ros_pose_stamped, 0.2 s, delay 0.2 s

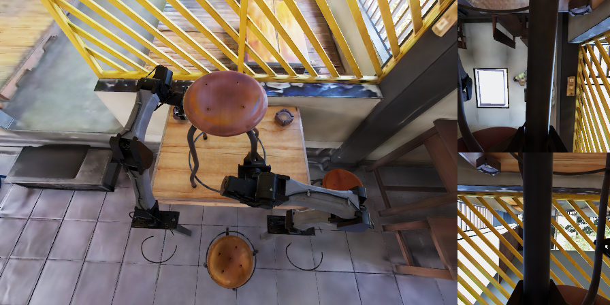R 187 -108 335, 93 -1 -36, 0 100 -4, 21. L 409 89 335, -2 -96 -29, 100 -2 0, 22. Camera -119 -40 942, 46 3 -89, 4 -100 -1
right_pose: {position: {x: 0.1870, y: -0.1082, z: 0.3354}, orientation: {x: -0.011, y: 0.824, z: -0.016, w: 0.566}}
right_gripper: {position: 0.0208}
left_pose: {position: {x: 0.4090, y: 0.0892, z: 0.3347}, orientation: {x: 0.575, y: 0.562, z: -0.425, w: 0.415}}
left_gripper: {position: 0.0218}

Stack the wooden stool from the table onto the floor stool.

right_pose: {position: {x: 0.1868, y: -0.1071, z: 0.3402}, orientation: {x: -0.022, y: 0.824, z: -0.015, w: 0.566}}
right_gripper: {position: 0.0000}
left_pose: {position: {x: 0.4100, y: 0.0860, z: 0.3411}, orientation: {x: 0.584, y: 0.554, z: -0.414, w: 0.426}}
left_gripper: {position: 0.0000}
